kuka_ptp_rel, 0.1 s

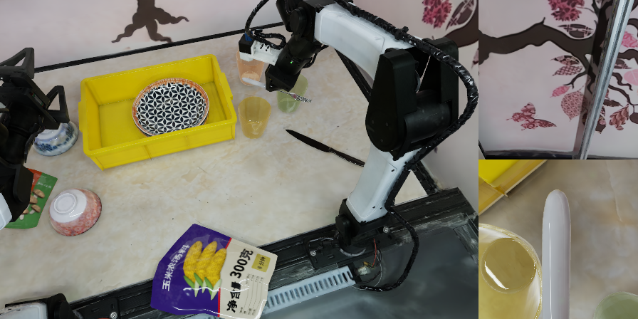R joints 4 100 83 -57 -15 -45, 380 -243 137, 25 27 -93, 77 -64 2, 10. L joints -8 73 37 37 12 -92, 405 214 280, 94 -34 3, -1 4 100, 91. Camera -112 -12 711, 48 -15 -87, -29 -96 0

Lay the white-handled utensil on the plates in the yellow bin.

R: PTP_REL {A1 1.37, A2 0.46, A3 0.46, A4 0.32, A5 0.41, A6 1.11}
R: GRIP(0.0)
L: GRIP(92.3)
